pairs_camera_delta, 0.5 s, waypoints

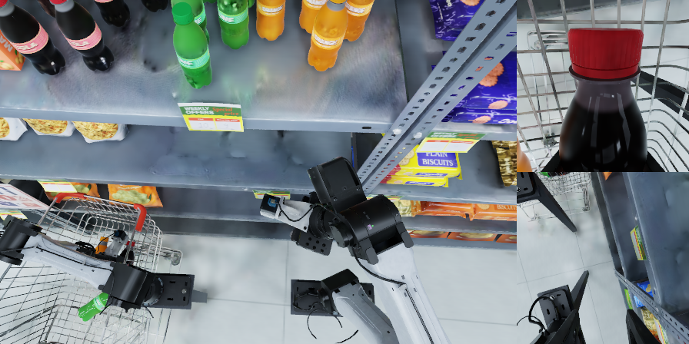R 81 108 688, -35 19 92, 30 -90 30, 43. L -481 335 1206, 19 32 93, 96 14 -25, 52. Camera 910, 0 -37 -93

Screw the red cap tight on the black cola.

R: position x=+0 y=+0 z=+0 rotation rx=+0.0 ry=+0.1 rz=+0.0 grip=+1 | L: position x=-1 y=+10 z=+24 rotation rx=+0.2 ry=-0.6 rz=+0.3 grip=-12
